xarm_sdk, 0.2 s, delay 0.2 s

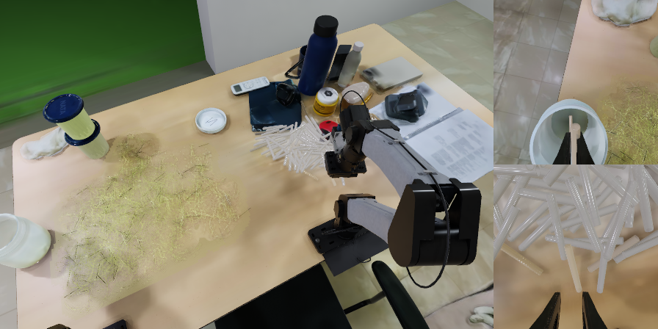R 144 -407 49, 15 -4 -99, -37 -93 -1, 23. L 329 450 175, 56 12 -82, 23 -97 2, 7. Camera -107 -8 742, 48 -21 -85, -42 -91 -1
right.set_servo_cartesian([143.7, -407.0, 49.1, -179.2, -9.0, -21.7])
right.set_gripper_position(212)
left.set_servo_cartesian([328.6, 450.0, 174.5, 178.5, -34.5, 14.4])
left.set_gripper_position(65)

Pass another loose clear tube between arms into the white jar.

right.set_servo_cartesian([135.9, -408.1, 42.4, -179.8, -7.7, -22.6])
right.set_gripper_position(218)
left.set_servo_cartesian([326.9, 455.2, 168.3, 179.3, -33.9, 13.9])
left.set_gripper_position(2)
